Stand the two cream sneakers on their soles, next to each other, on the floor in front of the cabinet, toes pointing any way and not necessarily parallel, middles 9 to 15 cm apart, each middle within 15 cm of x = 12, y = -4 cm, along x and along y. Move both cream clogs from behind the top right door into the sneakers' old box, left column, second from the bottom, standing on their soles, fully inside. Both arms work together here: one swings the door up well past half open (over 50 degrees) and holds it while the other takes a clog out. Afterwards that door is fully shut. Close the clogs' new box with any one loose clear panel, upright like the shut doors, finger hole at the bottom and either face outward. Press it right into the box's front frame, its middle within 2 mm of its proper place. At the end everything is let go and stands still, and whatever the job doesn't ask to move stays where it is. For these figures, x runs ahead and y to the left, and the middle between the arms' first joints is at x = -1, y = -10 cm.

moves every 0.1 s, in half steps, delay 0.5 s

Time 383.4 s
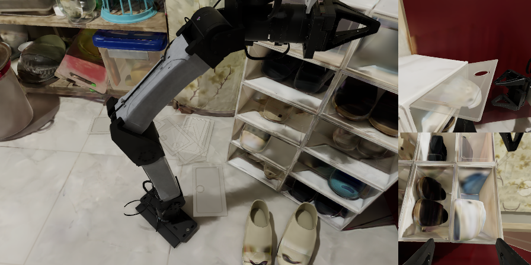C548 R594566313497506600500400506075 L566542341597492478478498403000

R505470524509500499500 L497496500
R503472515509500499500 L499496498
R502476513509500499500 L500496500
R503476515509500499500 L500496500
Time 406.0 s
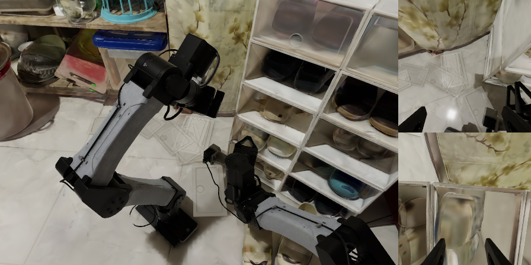C548 R537653376528515595503401514050 L501613380523573564592506461092

R509520523493502497500 L523478484504514485500
R508520521 L520480490503510488500
R508520524496502498500 L516484495503506490500
R512520526 L510486500504504495500
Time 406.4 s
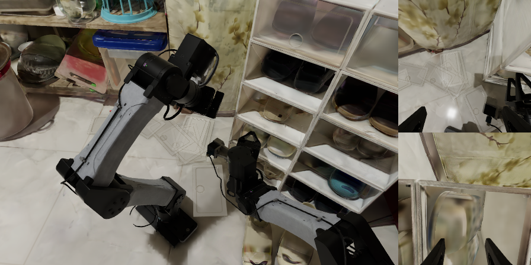C548 R541652380532514594504401514050 L500613379523574563591506460092

R513518528496502498500 L504490502
R512518523 L500494503
R507520517
R504520512494500499500
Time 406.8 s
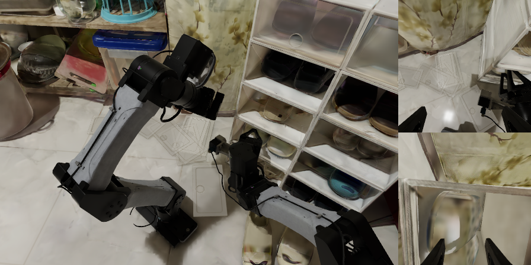C548 R542652383533515593504401514050 L502612377530572562590502455092

R501520512494500499500
R501520512493500497500
R501520512
R501520509
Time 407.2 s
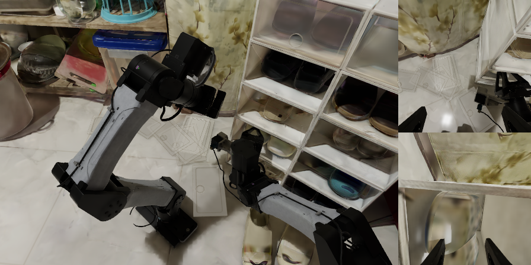C548 R544652385534514593505401513050 L503610377532571563589500454092

R502518506
R501512502
R501504502
hold
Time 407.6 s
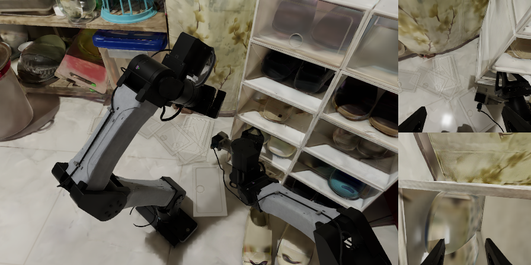C548 R544652385535514593505401513050 L503610377532571563589500454092

hold
hold
R488490474504498502500 L495516496494492502500
R477484445 L493528493487482502500
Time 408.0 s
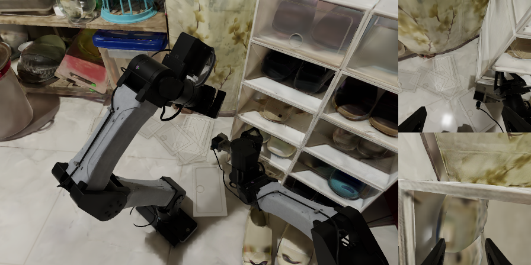C548 R544655386535516592503401516050 L503610377532571563589500454092

R475484439 L490532493485480503500
R465464424506496505500 L489544491480480507500
R457456417507494507500 L487550489480480510500
R466452426510496507500 L487546489483482510500
R477444420516494518500 L489550488481482511500
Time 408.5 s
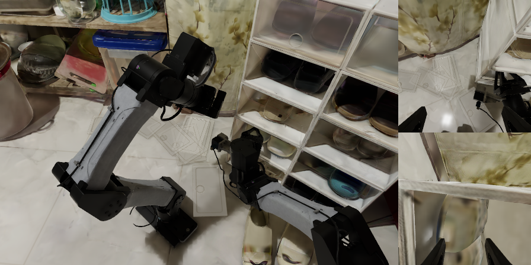C548 R544656386535517592504401517050 L503610377532571563589500455092

R493436416519494530500 L488552487478480511500
R520430409522494541500 L489556485477480512500
R534418414527494552500 L489556485477480512500
R530422432528494549500 L488546487480482510500
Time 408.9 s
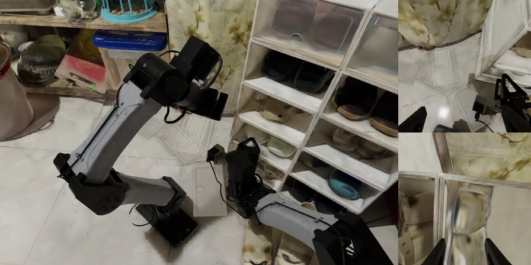C548 R540657376532519593503402519049 L504614376528575560592498460092

R532434435527494547500 L488550484481480508500
R535446433523492545500 L492556481480480507500
R536454434519492540500 L492556481480482507500
R541448434520494545500 L496566481477478506500
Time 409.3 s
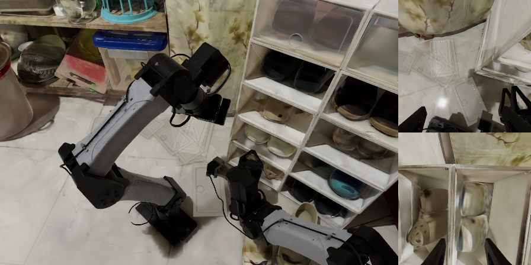C548 R540656364528520594510402518049 L505620375523581554594497466092

R545446433522494548500 L501574477475478506500
R538456440519496540500 L504570478476482505500
R532462449518496542500 L508574477475480503500
R524464458514496544500 L514580475474480499500
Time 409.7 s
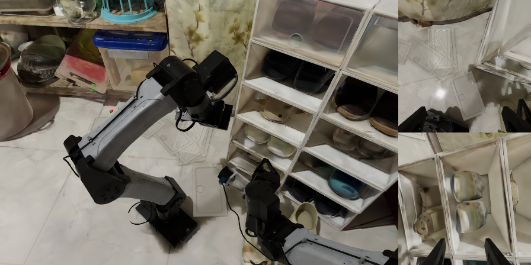C548 R546652353522519596528405512049 L506626373518586548596496472092

R522472459512496541500 L513580473474480499500
R519472464510496542493 L514584472473480500500
R513480471509496543493 L514584472473480500500
R510486473505496541493 L514582472474482502500
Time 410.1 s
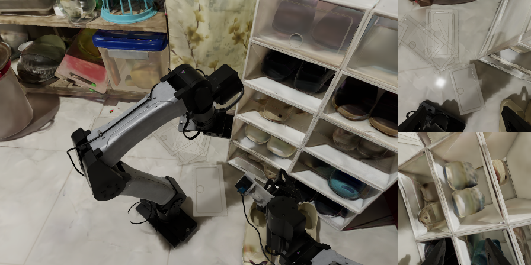C548 R553649344518517597544411508049 L507636371511591540598497480092

R508490474503496542490 L512586472474482502500
R507488475504494544491 L512588472473484500500
R506488478504496539500 L507578475476486500500
R506490478503496542493 L504580475476486500500
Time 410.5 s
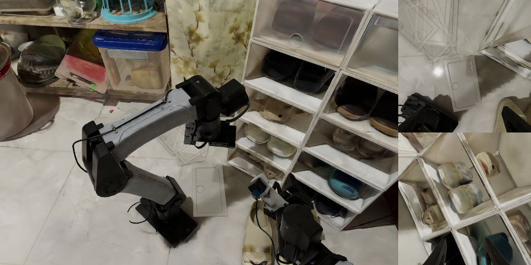C548 R557647340514516598560420504045 L509648369507595530599496488092

R505488476504494546493 L504582478477486499500
R506490478504496539500 L498570480481486501500
R506488478504496536493 L489564478481486504500
R503488480505496534493 L483554480483488507500
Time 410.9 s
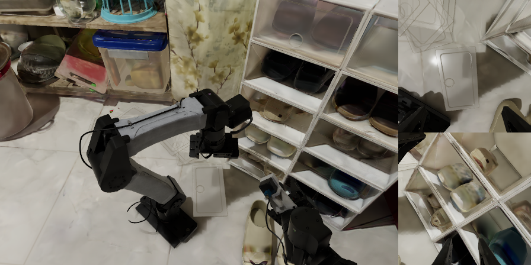C548 R558646338510518598574433505033 L512661366504598518600496495092

R505490479505496531500 L476554478483488510500
R503488480504496526500 L472550476484490512500
R502486482505496521500 L475538479485490511500
R505484479505496531493 L477524482489492508500
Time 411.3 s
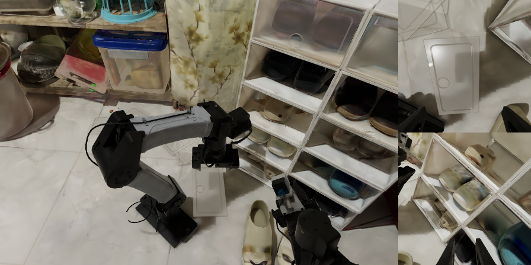C548 R559646336506519598585448505025 L513672363504599510600496500092

R508486477505496541493 L479516485490492507500
R510486473505496551491 L478512484492494506500
R508484474505494555495 L475512483491494509500
R508486474505496548493 L474510482491494509500
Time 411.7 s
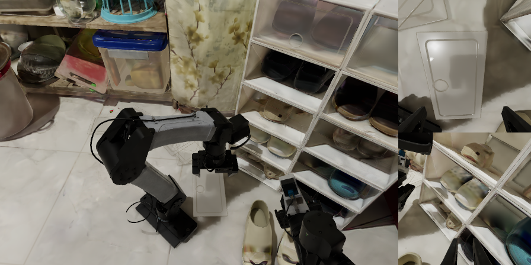C548 R559646335503520598592460506020 L512679362502600504600498503092

R510488476507496540495 L475510483491494509500
R510488476508498531500 L479508485493496507500
R506486481508498521500 L483504487495496506500
R502480486508498514500 L489500491496498505500
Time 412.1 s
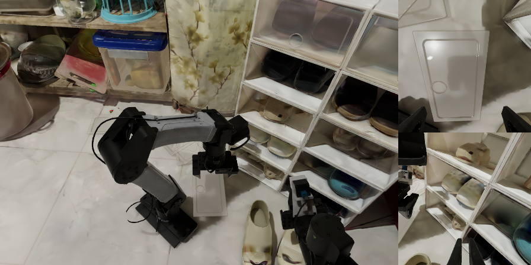C548 R561646334499519598597477506009 L513680362502600504600498504092

R499476488510498510500 L494500495
R502476489509498506500 L496500498
R502476489511498505500
R502476489510498503500
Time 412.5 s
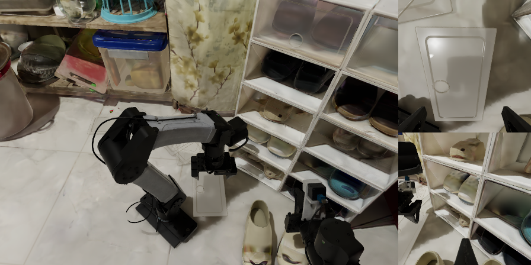C548 R562647332495520598600495506000 L511681361501600502600499506092

R501480492510498503500
R501488494
hold
hold
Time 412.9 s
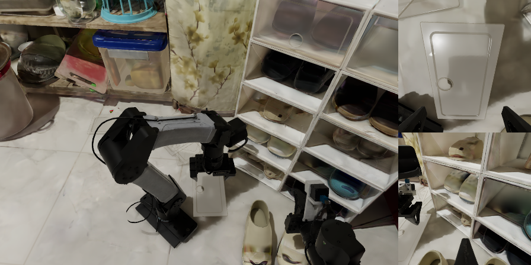C548 R562647331494520598600498506000 L510682360499600500600501507092

hold
hold
hold
hold
